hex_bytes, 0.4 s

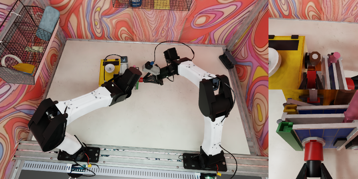R 60 755 475, -84 54 -3, -2 3 100, 20. L -48 675 467, -4 50 87, 100 0 4, 11. Camera 853, 0 88 48, 100 0 0

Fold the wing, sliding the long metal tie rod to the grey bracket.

7E18117E67F87ED817D817AC7FB8377FE7E9801FFF
